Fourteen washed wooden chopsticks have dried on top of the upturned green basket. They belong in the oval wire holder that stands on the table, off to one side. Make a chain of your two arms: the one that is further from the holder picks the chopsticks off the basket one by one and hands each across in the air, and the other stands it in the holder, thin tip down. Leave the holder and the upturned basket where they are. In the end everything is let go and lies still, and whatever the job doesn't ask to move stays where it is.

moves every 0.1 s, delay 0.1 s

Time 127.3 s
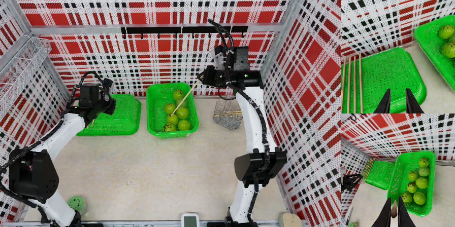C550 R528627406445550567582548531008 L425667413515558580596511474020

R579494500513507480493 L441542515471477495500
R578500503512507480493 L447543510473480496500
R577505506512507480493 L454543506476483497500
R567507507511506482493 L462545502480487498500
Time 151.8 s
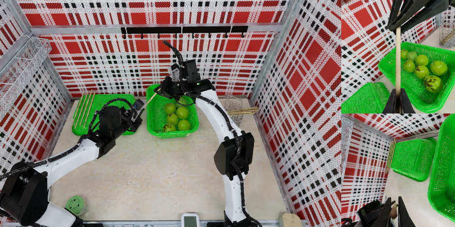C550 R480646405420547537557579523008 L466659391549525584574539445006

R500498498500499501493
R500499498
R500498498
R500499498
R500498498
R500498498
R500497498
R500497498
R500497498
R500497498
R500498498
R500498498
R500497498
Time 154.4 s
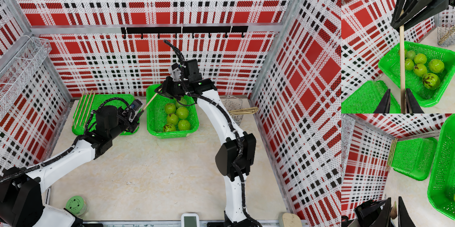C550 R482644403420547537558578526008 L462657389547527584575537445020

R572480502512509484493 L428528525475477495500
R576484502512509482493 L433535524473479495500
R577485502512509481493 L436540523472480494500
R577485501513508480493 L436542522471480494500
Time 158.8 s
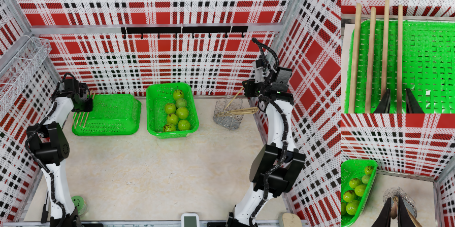C550 R578646417474544586597513523008 L385699428498584554600500504020

R494528515499499505493 L499504508
R493523513499499505493 L500504507
R492520511499498504493 L500504506
R492514508499499504523 L500504505501500501480
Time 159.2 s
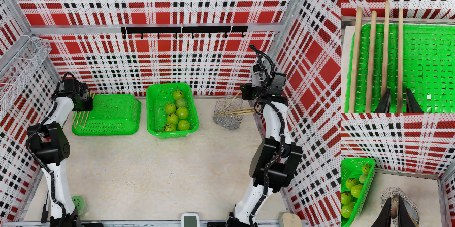C550 R578655421472545585596516522008 L384699429498583555600500504020

R492510505499499503523 L499504502500500500480
R492506503499499502518 L499504500499500500494
R492505502 L500504500
R492506501 L500504499
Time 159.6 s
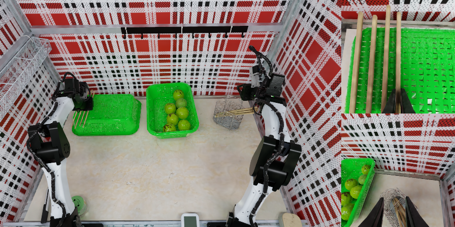C550 R578657422472544585596517523029 L384699430497582557600501504006

R492506501 L500504498
R494491499498499502500 L500491497501500500496
R497475496498499502500 L501479497503501500496
R478468490495497506500 L516463489509505501496
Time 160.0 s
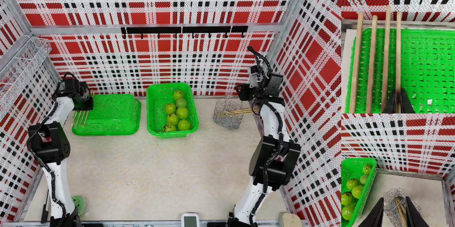C550 R576657422470545584595519524030 L384699430497582557600501504006

R457467484491494510500 L532447481515509502496
R436479477486492514500 L554440471520515503496
R425484473483490516500 L570433473526520504496
R425484470483491516500 L577432476531523505496
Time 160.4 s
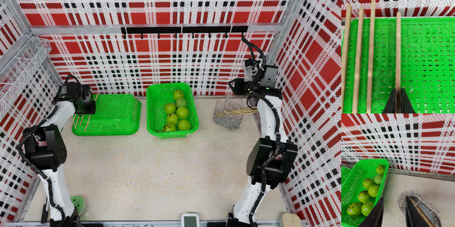C550 R563650421461548578592529528030 L394695422501580560600501497006

R428479469484492516500 L575436477532523505496
R430476469484493516500 L572440477531522505496
R430474468485493516500 L570441476531522505496
R431475469485493516500 L570441474531522504496
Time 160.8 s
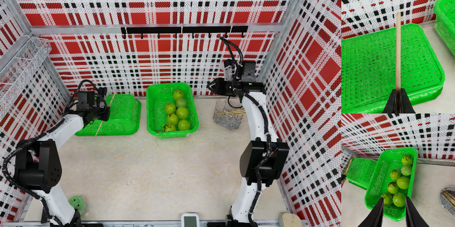C550 R537649414445553564582547532030 L419685412514566574596508474006

R431479470484493516500 L570441471531522504496
R432480472483493516500 L569441470531521504496
R432482474483493517500 L569442469531520504496
R437488478482494515500 L564444469530519503496
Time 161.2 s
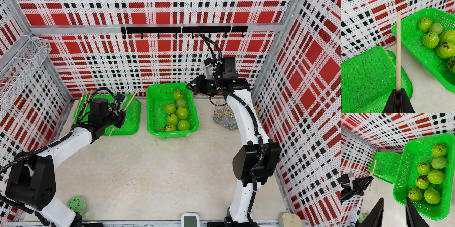C550 R513642406431551551570563532030 L444676401533550581586519453006

R443494481482495514500 L558447470529517503496
R458494486486496511500 L542452477525512502496
R471493489489498508500 L529457482521508501496
R487491495494500505500 L512464490516504499496
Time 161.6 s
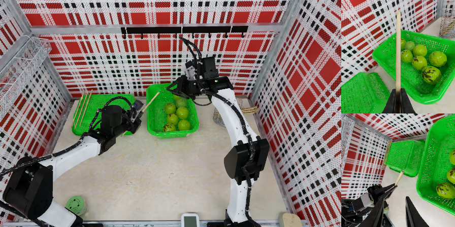C550 R494642401421549537559576526030 L465668393548535580575532442006

R496490498497501503500 L501470494512501499496
R500492498 L496474495509499499496
R501493498 L495476495508499499496
R501494498 L495476494508499498496
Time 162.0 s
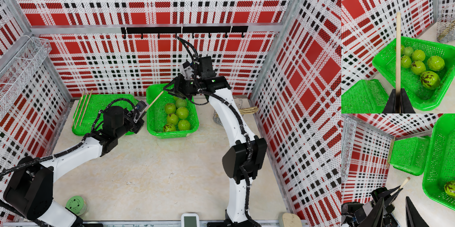C550 R492641400419548535557579523030 L468666392549531581573536442006

R501494498 L496476494507500498496
R501495498 L497478495506500498496
R501498498 L499485497505500499496
L500495499
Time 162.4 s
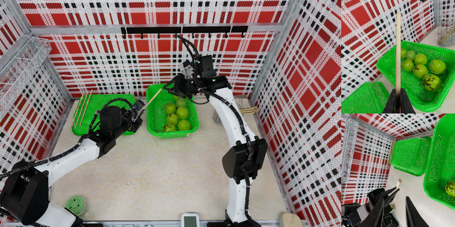C550 R492639400419547536556579523030 L466660391550526583574538444006

L500503500
L500505500
L500504500
L500503500
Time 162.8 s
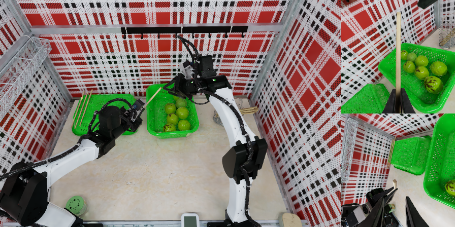C550 R492639399419547535556580522030 L466659391550524583574540445006

L500503500
L500503500
L500503500
L500503500
L500502500
L500502500
hold
R492504503
R485509505
R477513508501501501500
R471519511
R473521515
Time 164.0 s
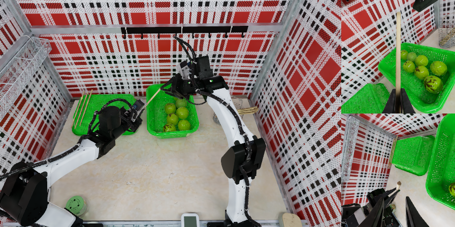C550 R488640399418546534555580524030 L466659391549524583573540445006

R477519517501503500500
R484514517501504499500
R488509514502504500500
R493504511502503500500
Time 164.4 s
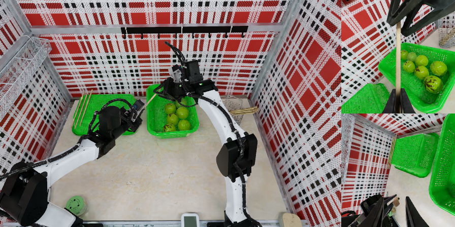C550 R481646402418547533556580523030 L466659391549524583573540445006

R496499509503503500500
R497500507502502500500
R498500507
R497500506
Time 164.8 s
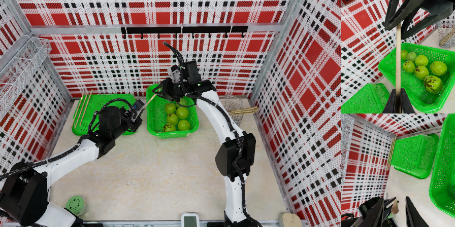C550 R480647403419547534556580523030 L466659391549524583573539445006

R497500506502502500495
R498499505502502500495
R498498503
R499499502
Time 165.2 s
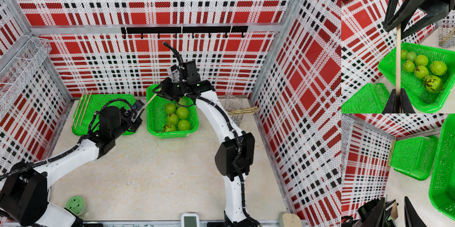C550 R479647404419547536556580523026 L466659391549525583573539445006

hold
hold
R500500500499500500475
R500500499499500500475
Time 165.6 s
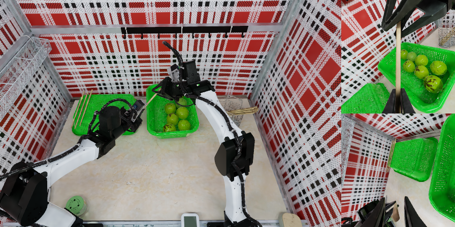C550 R479647404419546537556579523018 L466659391549525583573539445006

R500500499499500500491
R501500498499500500493
R501500499499500500493
R501500499499500500493
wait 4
L500500501499500500516
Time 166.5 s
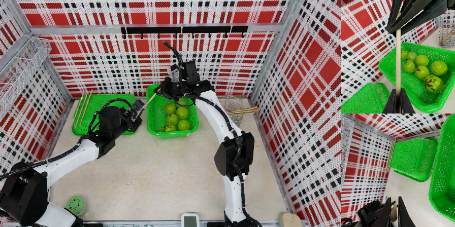C550 R479647404420546537556579523008 L466659391549525584574539445006

L500501501499500500516
L500500501500500500512
L500498501
L500496501
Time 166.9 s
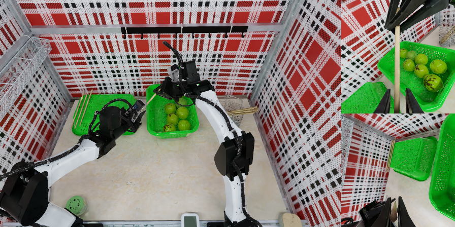C550 R479647404420547537556580522008 L466660391549526583573539445020

L500496501
R506497500502500499493 L492487493499498499500
R514495501504501497493 L484478485498497498500
R528490501507502494493 L461485496491490497500
R541483501509504491493 L443492510487485495500
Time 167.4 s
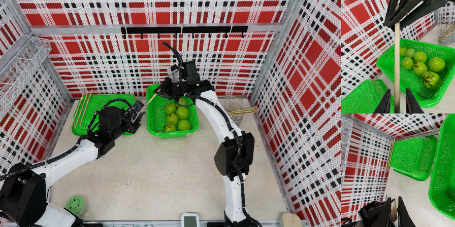C550 R480647404420548536557579522008 L465660389548529583574538444020

R560473501513506488493 L429508525482480495500
R572461499518507485493 L428521529478480495500
R578452496521508483493 L433528528476481495500
R580451495522507482493 L436532528475482494500
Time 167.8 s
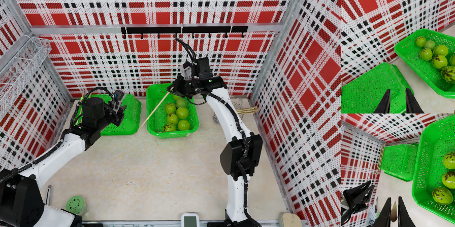C550 R497645407428553545566571524008 L442659398530539587586527458020

R579458494521507480493 L436532526475482494500
R579466495519507479493 L436531525475482494500
R579474495517508479493 L436530524475482494500
R579476495517508478493 L436530524475482493500
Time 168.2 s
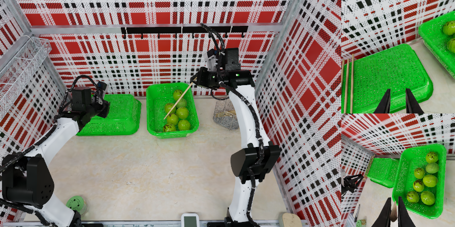C550 R522633409441553561579555529008 L418668410514557581595515473020

R579477494518507478493 L437531522475482493500
R579475494519507478493 L437533520475482493500
R578476494520507478493 L447534514477484494500
R576480495520507478493 L455535510480487495500
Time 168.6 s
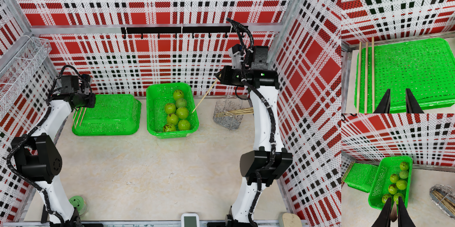C550 R548628410457552574589535528008 L396675422502572570599506492020

R567485498518506479493 L466537506483491496500
R559486500517505481493 L471538507487493497500
R543486501515503484493 L477535506490496498500
R532486499513502487493 L481531505493497498500
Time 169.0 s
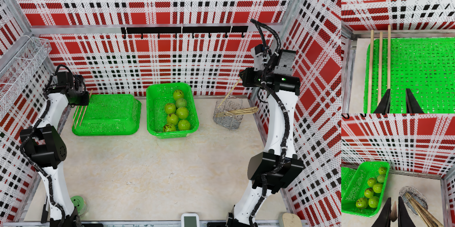C550 R570627410471548583596517523008 L384685428498580560600502501020

R516483498511500490493 L489519502496499499500
R506482496509499493493 L495508500
R501482495507499495493
R500485494506499496493
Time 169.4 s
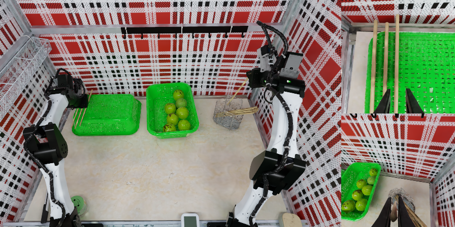C550 R576627411475545586597509523008 L380692429497583556600501503020

R500485493505500497493
R500485493505500497493
R500487494504500498493
R501492496503500498493 L500502498
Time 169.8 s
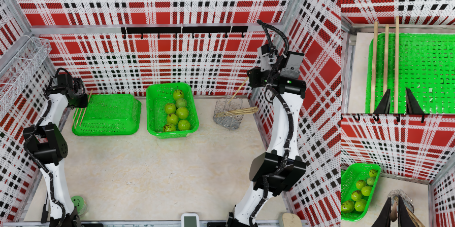C550 R576625410476543587597506524008 L380691429497582557600501503020

L499503498
R502506502 L499504498
R501506502 L499503499
R501504502 L500503500
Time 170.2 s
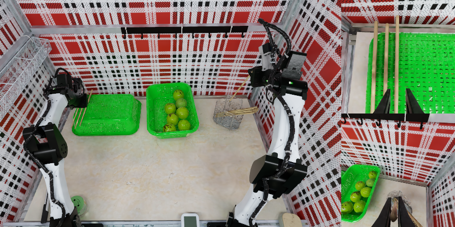C550 R576623409476541588597504524008 L380691428498583556600501503020

R501503502 L501502500
R501503502 L501502500
R501503501
R501503501
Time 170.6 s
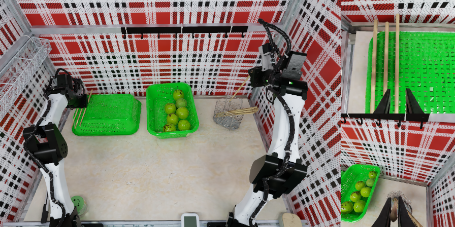C550 R576623409476541588597504524008 L380692428498583556600501503020

R500503501
R500503502
R500503501
R500512505500500502493 L501505503
R500521509501500503493 L501511506
R499534513501500505493 L500515509
R498532515503500506493 L499516512
R497525516504500506493 L498512513
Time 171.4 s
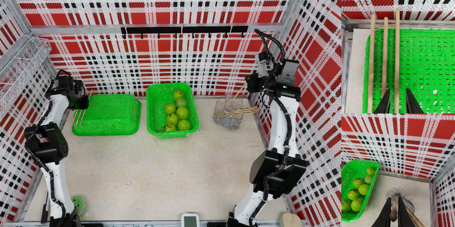C550 R577637413475545586597509524008 L380696429498584554600500503020

R496520518505500505493 L497506514503500501500
R495519519504499505493 L498501513504500501500
R496525519502499505493 L498505510
R496529518499499506493 L499504507
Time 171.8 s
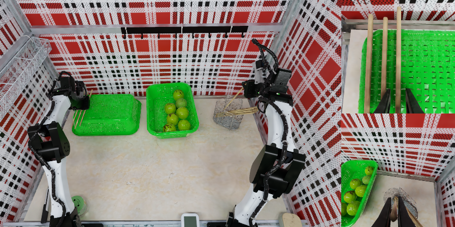C550 R577646417474543586596513523008 L379699432498584555600500503020

R495529516498499505493 L499504505
R494523514499499505493 L500504504
R493519512500499504493 L500504503
R493513508500499503523 L500504503500500500480
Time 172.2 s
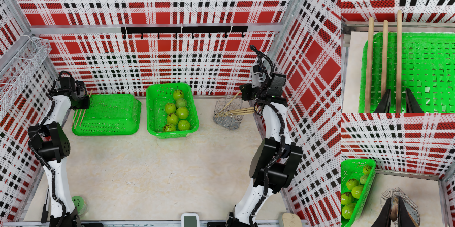C550 R578655421472543586596517523008 L379699432498583556600501503020

R494508506499499503523 L499503503500500500480
R494504504499499502518 L500504502500500500494
R493503503 L500504500
R493502503 L500504499
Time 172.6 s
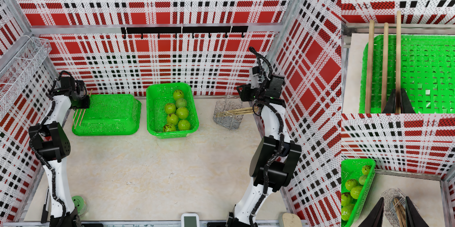C550 R578657422472543586596518523029 L379699433498583556600501503006

R493502503 L500504499
R495489501 L501492498501500500496
R499475498 L501481498503500500496
R484467492496498505500 L513465491508503500496
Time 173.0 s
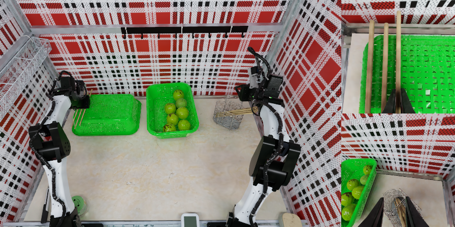C550 R576657422470543585595519524030 L379699433498583556600501503006

R466466485493495508500 L526450484513507501496
R446479479487493512500 L546443474518512502496
R433488475484491514500 L563436475524516503496
R431488472483491514500 L572431479529519504496
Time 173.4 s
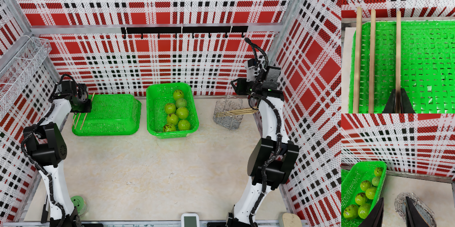C550 R566649421463545581592527528030 L387697425501582558600501497006

R433483471484492514500 L572429483532520504496
R436479471485493514500 L568431483532519504496
R437479471486494515500 L566435481531518504496
R437481471485494515500 L566437479531518504496
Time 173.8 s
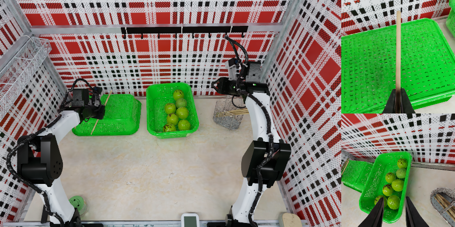C550 R543648416448551568584544532030 L411688415513569571597506476006

R437482471484494515500 L566438477530518503496
R437479472485493514500 L565438475530517503496
R438481474485493514500 L564438474530516502496
R438489476483493514500 L563439473530516502496
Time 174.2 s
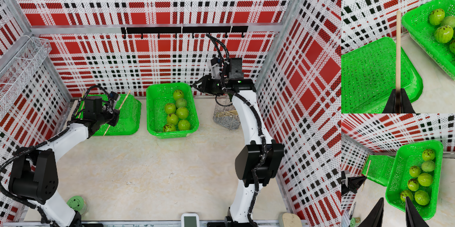C550 R521643409435551556574559533030 L435680405528555578589515457006

R439496478481493514500 L562440472529516502496
R445499481482494513500 L556442474528514501496
R452496483484495511500 L551443474527512501496
R466494486488497509500 L537449480523508500496
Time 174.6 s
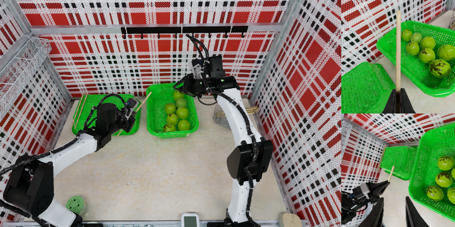C550 R500641403424549542562573529030 L458672396544541580578528443006

R476492490491498507500 L525453485519505499496
R489493493494500504500 L509459493515501498496
R496494497497500502500 L500465496512499497496
R500496498 L495468497510498497496
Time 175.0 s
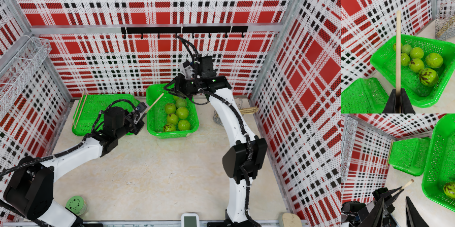C550 R492640400419547536557579524030 L468667392550533580572536440006

R500497498 L495469496509498497496
R501498498 L496470496508498496496
R501498497 L496470496508499496496
R501499497 L497473497507499496496
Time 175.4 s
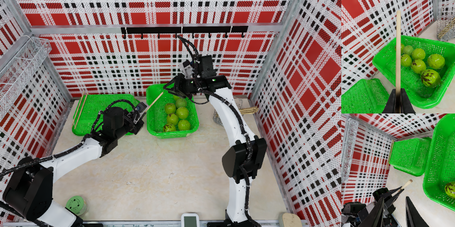C550 R492639400419547536556579524030 L467665392549531581572538442006

R501499498 L498482498505499498496
L499494499
L500502500
L500504500
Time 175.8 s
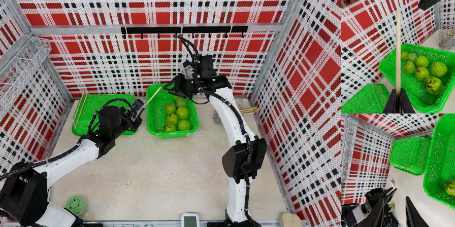C550 R492639400419547535556579523030 L466658391549524584574539445006

L500504500
L500504500
L500504500
L500504500
L500504500
L500504500
L500504500
L500504500
L500503500
L501503500
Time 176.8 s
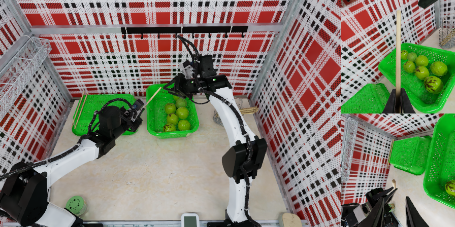C550 R492639400419547535556579523030 L466659391549524584574539445006

L501502500
L501502500
L500502500
R492504502
R485508504
R477512508
R472517511500502500500
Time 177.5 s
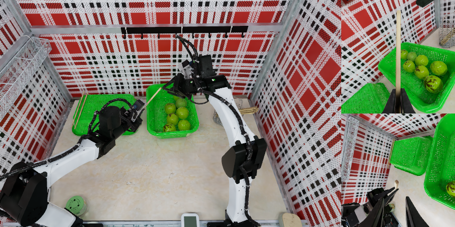C550 R490639399419547534556579525030 L466659391549525584574539445006

R475520514499503500500
R479518515499504500500
R486515514499504500500
R489513513499504500500
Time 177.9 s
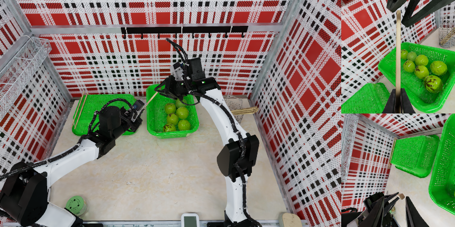C550 R482643401418546533555579525030 L466659391549525584574539445006

R493509510499503500500
R495505507499503500500
R497503506
R497500505
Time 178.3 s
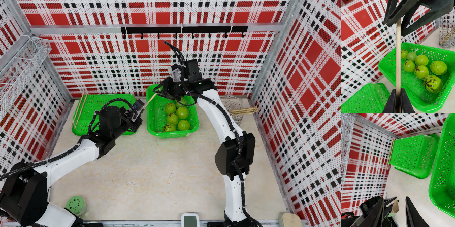C550 R480646403418547533556580524030 L466659391549525584574539445006

R497500505
R497500505501503500495
R498501504501502500495
R499502503
